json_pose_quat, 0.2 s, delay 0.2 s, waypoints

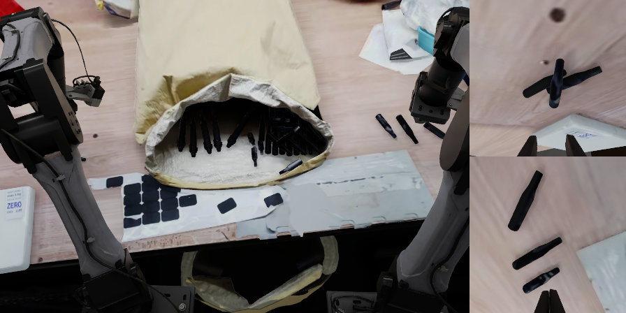R 386 -343 88, 12 -10 -99, -94 31 -15, 2. L 358 467 95, -24 31 -92, -71 -70 -5, 27. Camera -119 -2 717, 54 8 -84, 4 -100 -6
{"right": {"position": [0.386, -0.343, 0.088], "rotation": [0.020, -0.581, 0.810, -0.077], "gripper": 0.002}, "left": {"position": [0.358, 0.467, 0.095], "rotation": [0.101, -0.905, 0.375, 0.173], "gripper": 0.027}}

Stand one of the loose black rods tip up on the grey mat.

{"right": {"position": [0.394, -0.350, 0.084], "rotation": [0.077, -0.516, 0.853, -0.023], "gripper": 0.008}, "left": {"rotation": [0.102, -0.907, 0.372, 0.168]}}
